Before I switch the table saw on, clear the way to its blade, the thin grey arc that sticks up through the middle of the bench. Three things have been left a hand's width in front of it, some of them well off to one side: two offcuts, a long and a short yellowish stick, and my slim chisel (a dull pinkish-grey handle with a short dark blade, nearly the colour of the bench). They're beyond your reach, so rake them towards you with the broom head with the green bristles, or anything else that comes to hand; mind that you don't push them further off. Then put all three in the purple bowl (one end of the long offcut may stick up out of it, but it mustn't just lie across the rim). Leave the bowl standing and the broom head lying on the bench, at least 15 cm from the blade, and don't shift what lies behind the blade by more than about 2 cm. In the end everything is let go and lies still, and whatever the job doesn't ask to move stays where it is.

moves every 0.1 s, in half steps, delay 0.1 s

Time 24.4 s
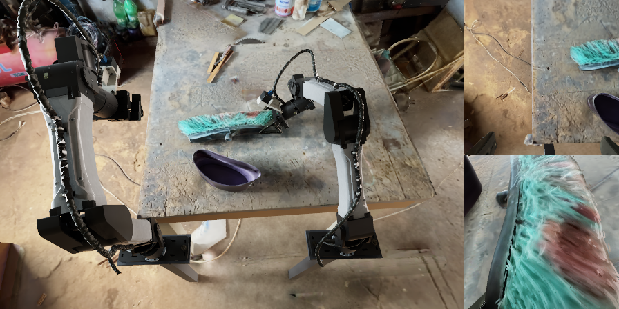C560 R522705397418554483495523597077 L429637359500589545600499502093

R502498504
R502498504
hold
hold
hold
hold
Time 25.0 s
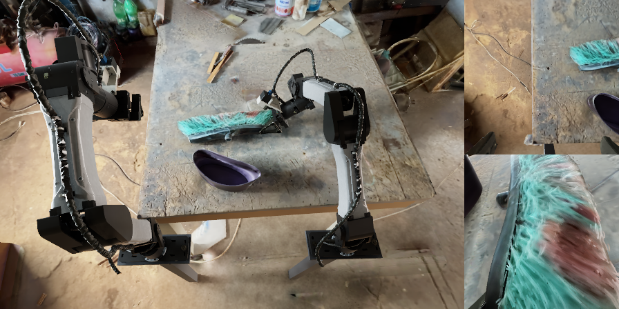C560 R522704397418554483494522597077 L429637359500589545600499502093

hold
R503496501502500499517
R503490501502500499517
R508480503502500499511
R512472503
R528440505504502500500 L505504502504508498500
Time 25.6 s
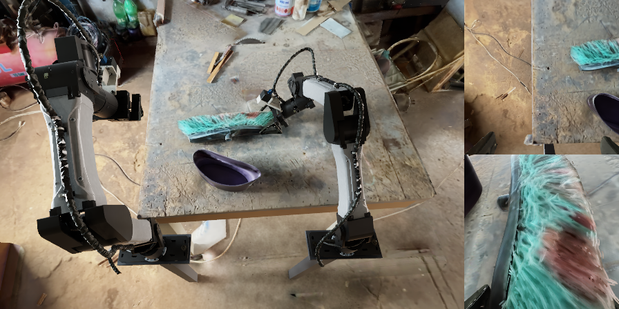C560 R522703398418554483493520598092 L429637359500589545600499502093

R544412505504502500500 L511508504507514497500
R555378500 L521542524509534490500
R560344498 L528568540508550483500
R567326469502512495500 L535584555512566477500
R571322438496522491500 L543584564517576475500
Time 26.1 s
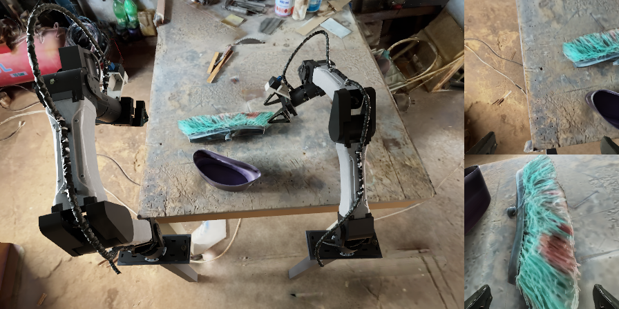C560 R530685402417554487495516599092 L432647362514589544599492485093

R593346412488544483500 L547584569523580473500
R612376408485562476500 L551580567525584472500
R627408410480576469500 L552578565527584471500
R631422426483584466500 L550578561528584470500
R632430432483586466500 L552580554528582468500
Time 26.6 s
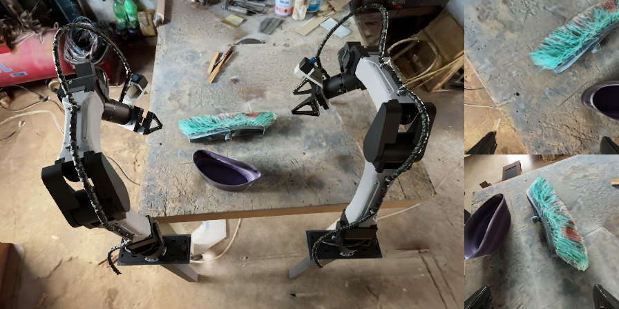C560 R547658386420560508524519595092 L438664373544583536582481445093

R633434429481588467500 L552578549527582467500
R634436427479590468500 L552574549525582467500
R634440418476592469500 L551566552529580466500
R624448418475586472500 L552556540525576467500
R614448422477580473500 L555550526521570467500
